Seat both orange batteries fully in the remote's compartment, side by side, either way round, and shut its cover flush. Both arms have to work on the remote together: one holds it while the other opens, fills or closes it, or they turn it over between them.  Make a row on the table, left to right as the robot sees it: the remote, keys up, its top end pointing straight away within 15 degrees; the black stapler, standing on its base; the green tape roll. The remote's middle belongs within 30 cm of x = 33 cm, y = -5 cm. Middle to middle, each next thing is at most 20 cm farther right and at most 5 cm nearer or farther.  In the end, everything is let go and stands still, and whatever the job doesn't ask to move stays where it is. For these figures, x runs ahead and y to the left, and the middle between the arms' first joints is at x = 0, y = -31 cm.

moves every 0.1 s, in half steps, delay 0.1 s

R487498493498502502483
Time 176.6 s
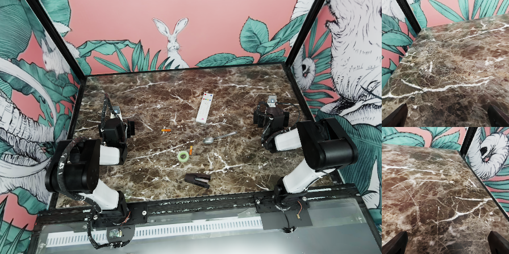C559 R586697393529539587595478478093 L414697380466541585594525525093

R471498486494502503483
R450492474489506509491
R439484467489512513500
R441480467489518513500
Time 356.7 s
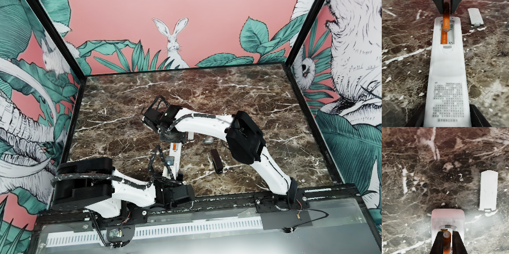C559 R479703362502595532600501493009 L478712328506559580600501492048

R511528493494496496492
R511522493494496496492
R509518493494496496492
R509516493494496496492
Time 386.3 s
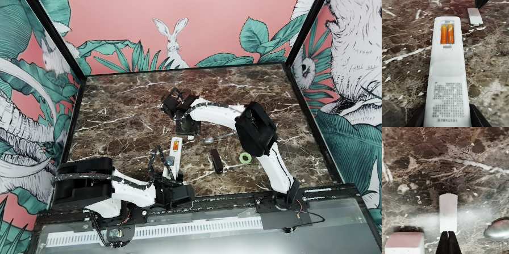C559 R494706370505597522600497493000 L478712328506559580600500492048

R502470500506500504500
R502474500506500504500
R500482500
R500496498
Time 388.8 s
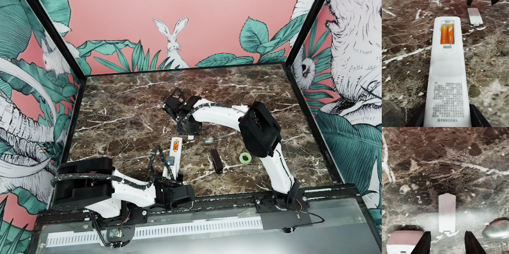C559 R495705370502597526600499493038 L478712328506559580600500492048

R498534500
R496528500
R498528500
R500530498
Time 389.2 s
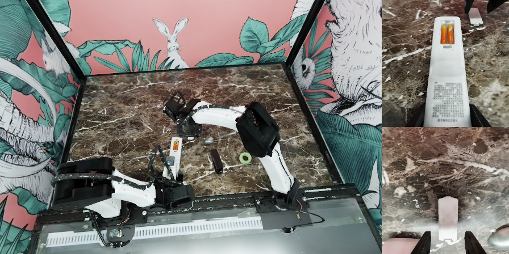C559 R495708370502597526600500493038 L478712328506559580600500492048

R500532496
R500530496
R500526498
R500520496
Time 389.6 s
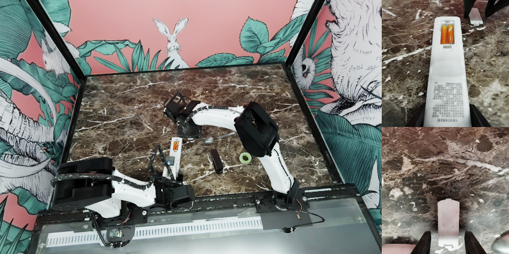C559 R495711370502597526600500493038 L478712328506559580600500492048

R500518496
R502516496
R502516496
R502516496
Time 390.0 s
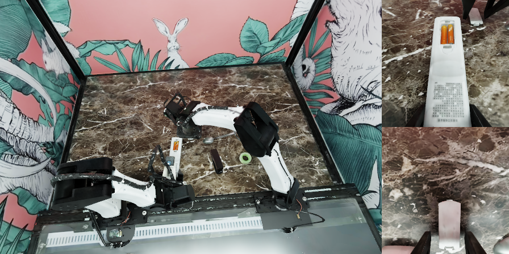C559 R494711370502597526600500493038 L478712328506559580600500492048

R502514496
R500510496
R500504498
R500504498
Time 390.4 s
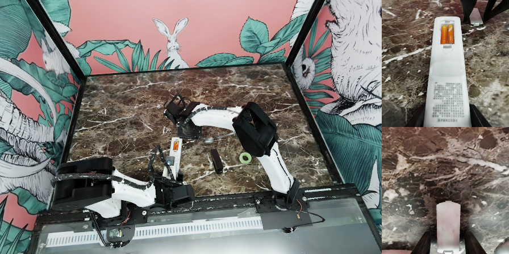C559 R495713370503597526600499493038 L478712328506559580600500492048

R500504498498498500495
R500504498498498500495
R500504496498498500494
R500504496498500498494
R502504496498500498494
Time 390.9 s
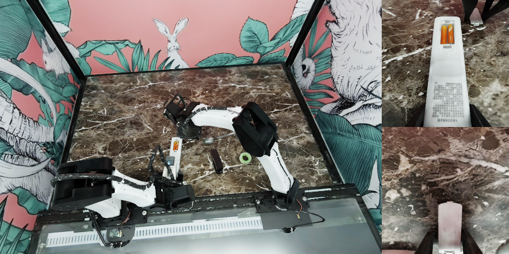C559 R494713370502597526600500494031 L478712328506559580600500492048

R504504496498500498494
R504504496498500498494
R504504496498500498494
R504504496498500498494
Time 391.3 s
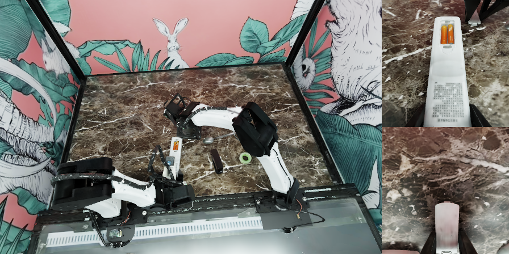C559 R494713371502597526600500494024 L478712328506559580600500492048

R504504496498500498495
R504504496498500498495
R504502496498500498507
R502502496
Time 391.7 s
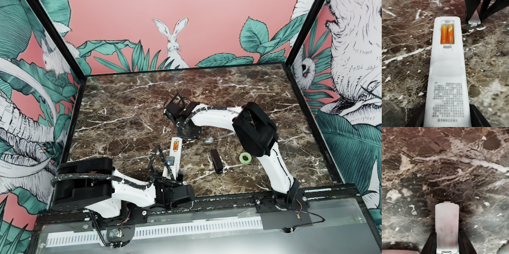C559 R494713371501597526600500494024 L478712328506559580600500492048

hold
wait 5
R502494498498500498490
R502484498
R502462498494500499490
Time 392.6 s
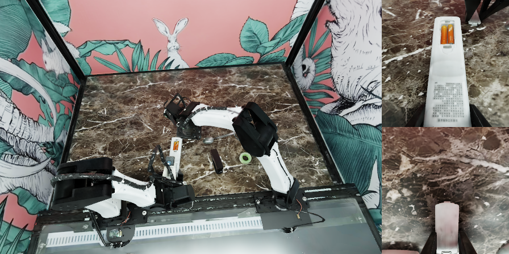C559 R494713370502597526600500494023 L478712328506559580600500492048

R500438500490500501490
R488424497490500503490
R478414498491502507490
R467432481491502507490
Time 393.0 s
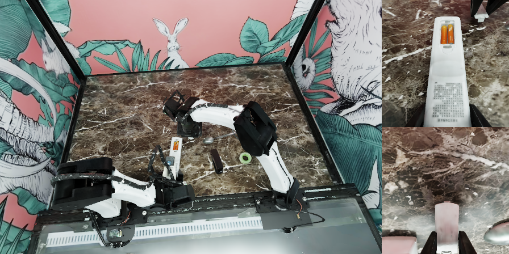C559 R495707369505598519600496494023 L478712328506559580600500492048

R463454467490502505490
R458472456488502505490
R450476448487502507490
R448474451489504509490
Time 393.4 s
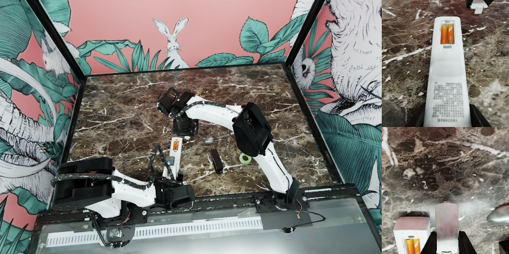C559 R491704365506599512600495495023 L478712328506559580600500492048

R451470460493506509490
R456468470495506510490
R462470477497506510490
R467472481497506510490
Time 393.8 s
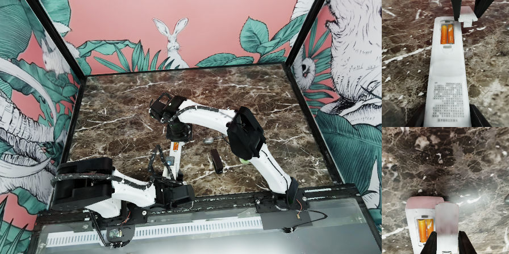C559 R486703358506600506600494495023 L478712328506559580600500492048

R469472485499506510490
R469472487499506510490
R469472487501504510490
R473472492501504510490
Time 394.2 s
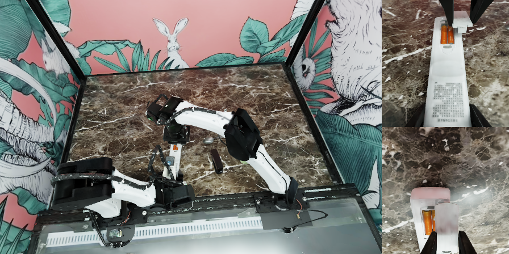C559 R483703355506600503600494494023 L478712328506559580600500492048

R475472492501504510490
R472472494501504510490
R474474496503504510490
R476474498503502510490
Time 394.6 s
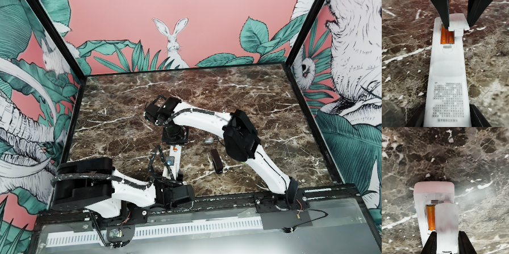C559 R482703353507600502600494493023 L478712328506559580600500492048

R480474500503502510490
R480474502505502510490
R480474504505504510490
R480474504505504510490
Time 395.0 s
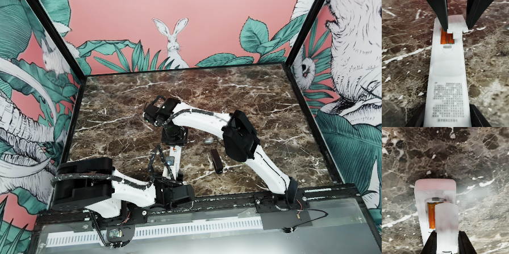C559 R482703352507600501600494493023 L478712328506559580600500492048

R482476504505502510490
R488482501503502508490
R492486501501500506490
R494486501501500506490
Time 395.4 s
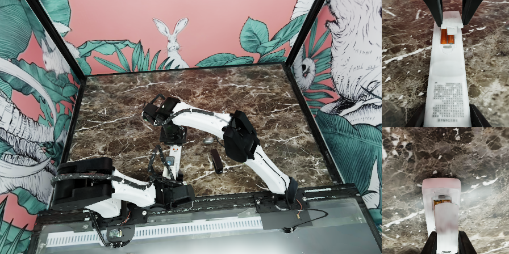C559 R480702353504600502600496492023 L478712328506559580600500492048

R496486502
R496486504
R498488502
R500488502
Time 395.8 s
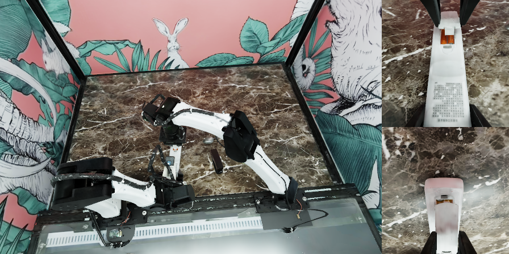C559 R479702353503600502600497492023 L478712328506559580600500492048

R500488502
R502492500
hold
R504504500
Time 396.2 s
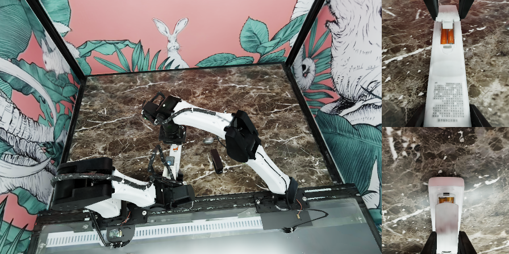C559 R479699353501600503600499492023 L478712328506559580600500492048

R504506500
R504506500
R504506498
R502506498
R502506500
hold
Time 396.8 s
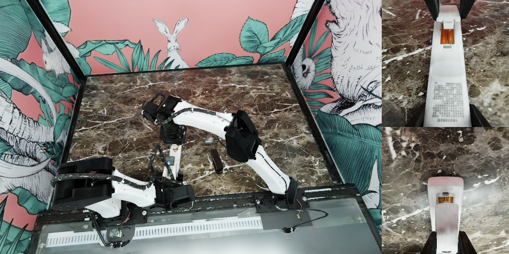C559 R479700353501600503600499492023 L478712328506559580600500492048

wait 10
R500508498
R500512498
R502520498
R504526498
R504522498
R500518498
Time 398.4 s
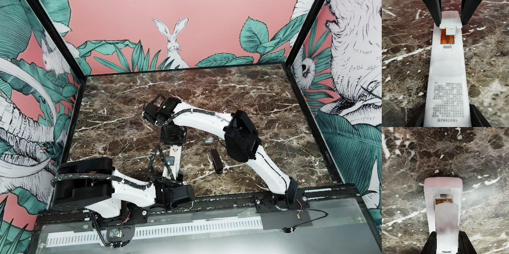C559 R480702352503600502600498492023 L478712328506559580600500492048

R498516500
R502516498
R500512498
R498508500
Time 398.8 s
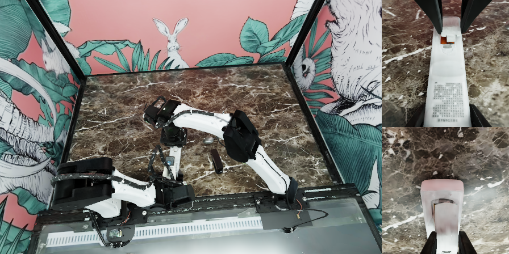C559 R480704352503600502600497492023 L478712328506559580600500492048

R498506500
R500508498
R502508498
R502508498
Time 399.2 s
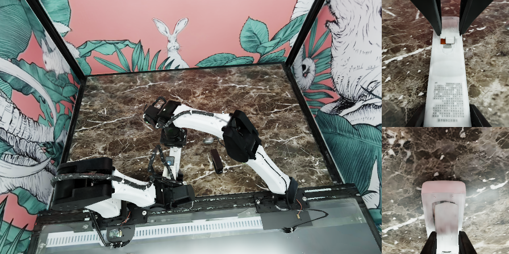C559 R480705353502600503600498492023 L478712328506559580600500492048

R504508496
R504508496
R504508496
R504508496
R504506496
R504506496
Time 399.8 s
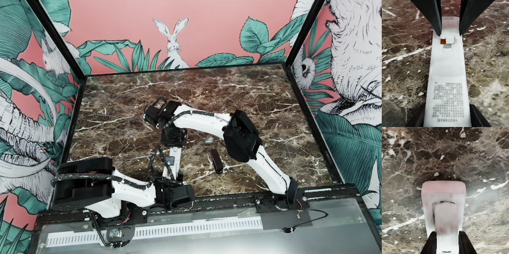C559 R480705353501600503600499492023 L478712328506559580600500492048

R502506496
R502506498
R502506498
R502506496
R500506496
R499508494
R497508494
R493508493500498498490
R491508493
R488508495500496498490
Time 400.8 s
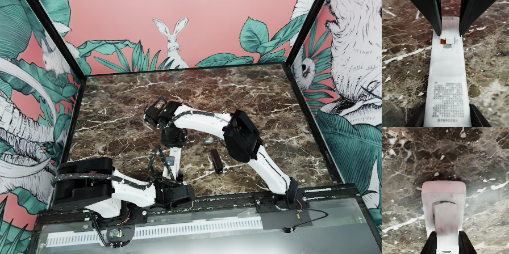C559 R480705352501600504600499492023 L478712328506559580600500492048

R486508497500494498490
R484506499500494498490
R482506498500492500490
R480508498498492500490
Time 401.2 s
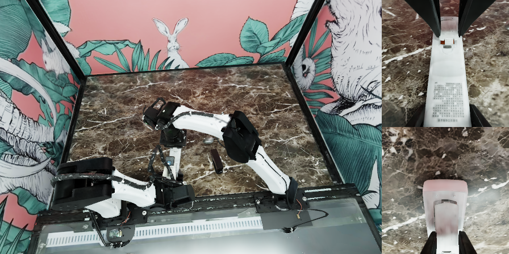C559 R479705352502600504600498493023 L478712328506559580600501492048

R480506498498490500490
R478502500500490502490
R478504500500490504490
R478504500500492504490
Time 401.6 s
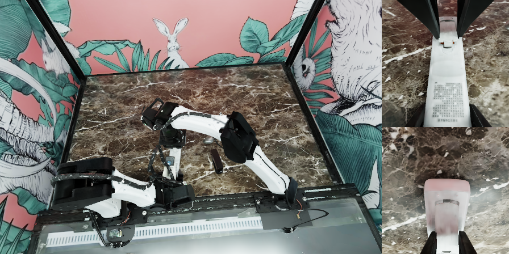C559 R479706352505600503600496496023 L478712328506559580600501492048

R476504500499494506490
R480504500499496506490
R482504502501498506490
R486506503501502506490
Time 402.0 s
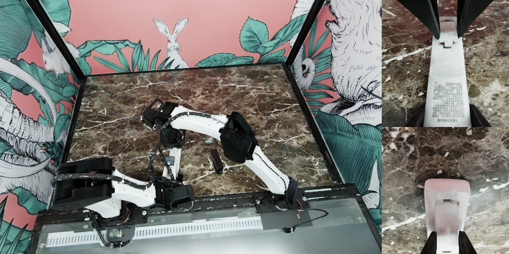C559 R479706352505600503600495497023 L478712328506559580600501492048

R492506505499506506490
R495506508501508506490
R499506510499510506490
R499506514500508504490
R499506516500506504490
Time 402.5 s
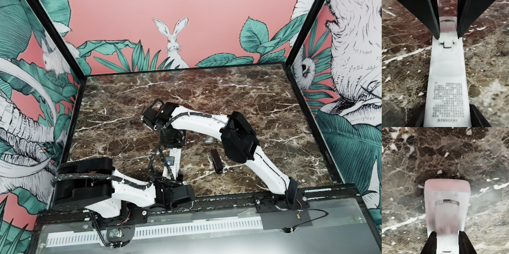C559 R479706352504600504600496496023 L478712328506559580600501492048

R500508520500506504490
R500508524500506504490
R500508524500506502490
R500508524
R500508524
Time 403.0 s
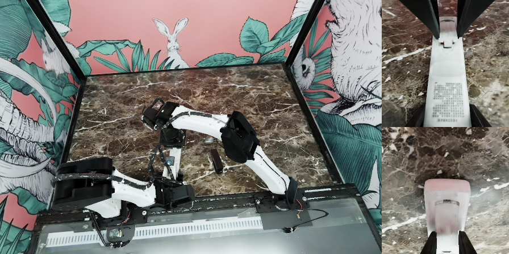C559 R479706352503600503600497495023 L478712328506559580600501492048

R500508522
R500508520
R500508520
R498508518
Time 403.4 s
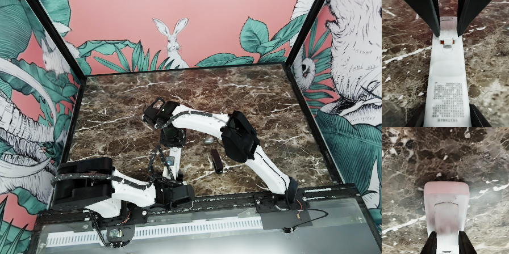C559 R479706353503600503600497494023 L478712328506559580600501492048

R499508516
R499508516
R497508510
R498506504
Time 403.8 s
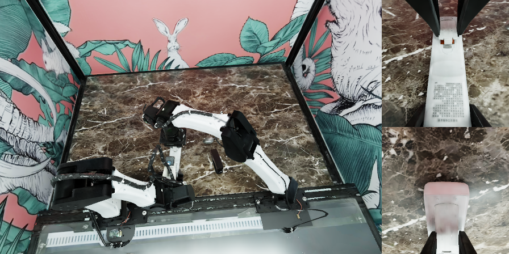C559 R479706353503600502600497494023 L478712328506559580600501492048

R496506496
R495506490502504500490
R493506491502502500490
R491506491502498500490
R489504493
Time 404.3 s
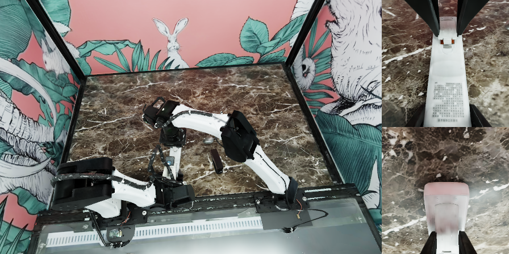C559 R479706353503600502600497492023 L478712328506559580600501492048

R486504495502494500490
R484504497502492500490
R482504497502492500490
R480504496504490502490
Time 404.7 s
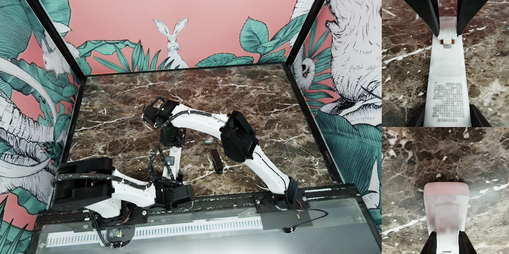C559 R479706353504600502600497492023 L478712328506559580600501492048

R476504496504488502490
R476506496504488504490
R476504498504488504490
R478504498503490506490
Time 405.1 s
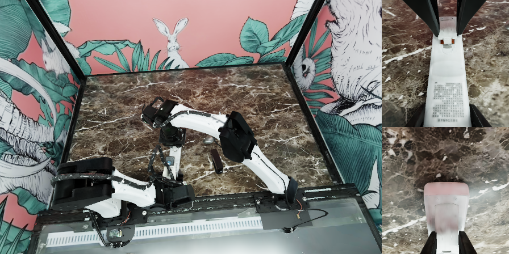C559 R479706353505600501600495493023 L478712328506559580600501492048

R478506498503492506490
R484506501503496506490
R488506501503500506490
R494506503503502506490
R496508502503504506490
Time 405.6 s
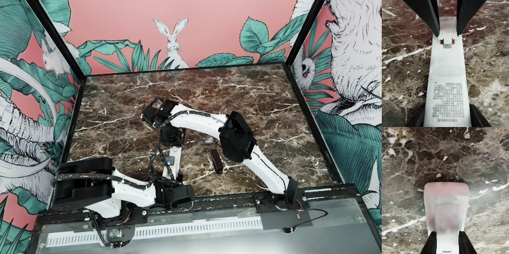C559 R479706353505600501600495494023 L478712328506559580600501492048

R496508506504504504490
R497508510502504504490
R497510516
R496510520
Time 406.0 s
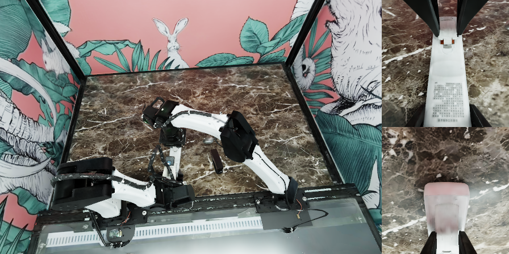C559 R479706353504600502600496493023 L478712328506559580600501492048

R496510524
R496510528
R496510528
R496512526506502501490
